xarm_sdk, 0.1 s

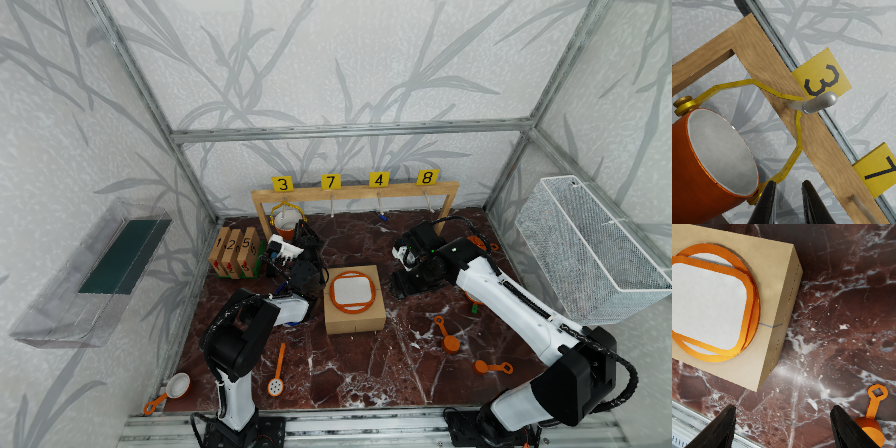R 297 -116 178, 18 29 -94, 30 -93 -22, 63. L 475 165 252, 94 24 25, -8 -55 83, 19. Camera -54 50 869, 65 1 -76, -2 -100 -3
right.set_servo_cartesian([296.8, -116.3, 177.7, -166.6, -14.6, 14.5])
right.set_gripper_position(589)
left.set_servo_cartesian([475.0, 164.7, 251.9, 73.2, -29.5, 113.0])
left.set_gripper_position(179)

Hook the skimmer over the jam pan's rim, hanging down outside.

right.set_servo_cartesian([296.6, -116.2, 177.5, -166.6, -14.6, 14.6])
right.set_gripper_position(598)
left.set_servo_cartesian([468.0, 168.8, 265.5, 71.8, -28.4, 114.4])
left.set_gripper_position(189)
